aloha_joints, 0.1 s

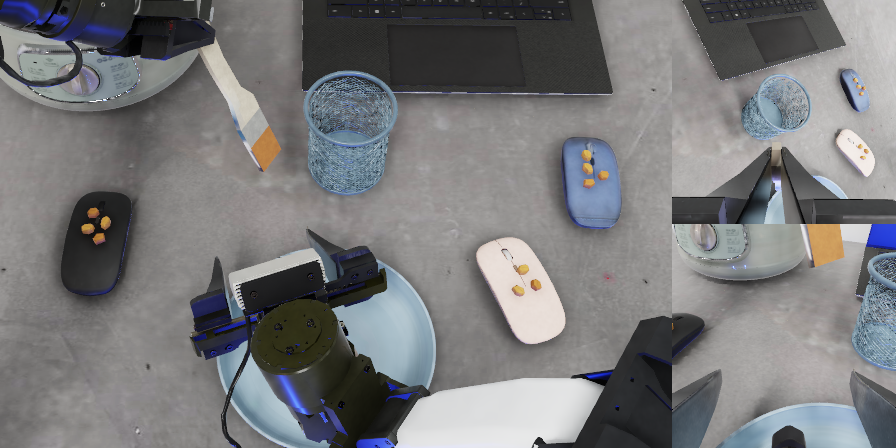R joints 55 112 49 41 33 12, 357 38 71, 88 31 -35, 33 -94 0, 81. L joints -16 110 112 -53 28 -6, 454 85 244, 38 -61 -69, -45 -78 44, 4. Camera 5 3 727, 51 -4 -86, -1 -100 3
[-0.282, 1.919, 1.962, -0.928, 0.496, -0.099, 0.05, 0.965, 1.955, 0.853, 0.716, 0.584, 0.210, 0.92]

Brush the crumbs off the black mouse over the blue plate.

[-0.280, 1.919, 1.966, -0.930, 0.510, -0.091, 0.00, 1.018, 2.011, 0.963, 0.608, 0.711, 0.294, 0.90]
